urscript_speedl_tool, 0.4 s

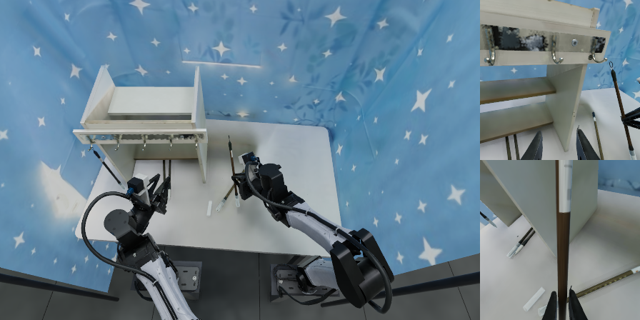R 3 785 423, -67 45 59, 73 27 63, 10. L -218 685 359, 36 -1 93, 93 -8 -36, 30. Camera 947, 2 85 53, 100 -2 0

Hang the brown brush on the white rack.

speedl(in_tool([0.010, -0.019, -0.030, 0.17, 0.17, -0.26]), a=5) # right
rq_move(255) # right
speedl(in_tool([-0.002, 0.105, 0.036, -0.31, -0.01, -0.06]), a=5) # left
rq_move(171) # left
